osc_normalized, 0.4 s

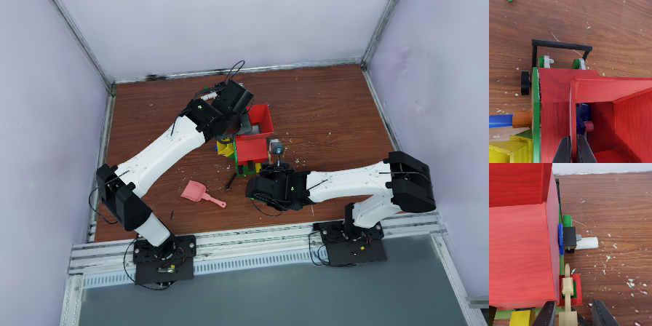R 205 -64 145, 88 -1 -47, -2 -100 -3, 28. L 291 31 246, 52 -26 -81, 3 -95 32, 3. Camera -199 45 936, 46 -2 -89, -9 -100 -2

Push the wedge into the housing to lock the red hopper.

[0.004, -0.005, 0.002, 0.001, -0.004, -0.009, 0.35, -0.011, -0.004, 0.005, -0.006, 0.003, -0.011, 0.49]
